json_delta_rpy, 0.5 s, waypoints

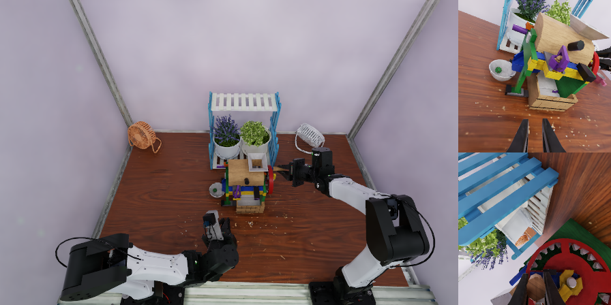R 415 -148 132, 55 66 -50, -67 0 -74, 16. L 202 72 119, 94 -22 -27, -11 -92 38, 15. Camera -115 58 882, 64 0 -77, 0 -100 0

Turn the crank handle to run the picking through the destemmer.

{"right": {"position": {"x": 8.2, "y": -0.2, "z": -12.6}, "rotation": {"roll": -0.1, "pitch": -0.1, "yaw": 0.6}, "grip": 0.12}, "left": {"position": {"x": 0.0, "y": 0.1, "z": -0.1}, "rotation": {"roll": 0.1, "pitch": 0.0, "yaw": 0.0}, "grip": 0.16}}
